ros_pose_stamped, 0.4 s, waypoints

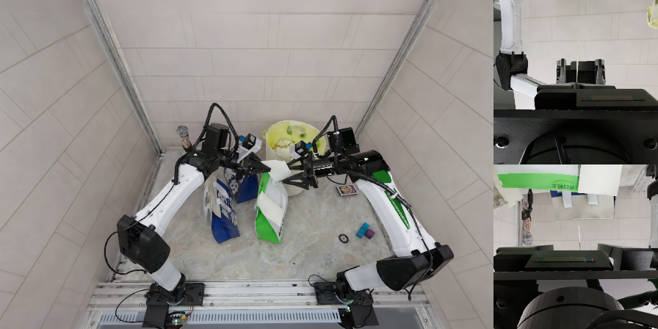R 278 -83 380, 15 88 -46, -99 17 0, 54. L 281 -15 404, -18 -97 -16, 98 -18 1, 0. Camera -131 56 899, 65 -1 -76, -1 -100 1
right_pose: {position: {x: 0.2778, y: -0.0834, z: 0.3800}, orientation: {x: -0.550, y: 0.652, z: 0.339, w: 0.397}}
right_gripper: {position: 0.0543}
left_pose: {position: {x: 0.2811, y: -0.0151, z: 0.4035}, orientation: {x: 0.587, y: 0.485, z: -0.497, w: 0.417}}
left_gripper: {position: 0.0002}

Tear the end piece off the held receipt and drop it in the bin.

right_pose: {position: {x: 0.2781, y: -0.0783, z: 0.3837}, orientation: {x: -0.545, y: 0.654, z: 0.326, w: 0.410}}
right_gripper: {position: 0.0109}
left_pose: {position: {x: 0.2810, y: -0.0145, z: 0.4032}, orientation: {x: 0.586, y: 0.482, z: -0.497, w: 0.421}}
left_gripper: {position: 0.0000}
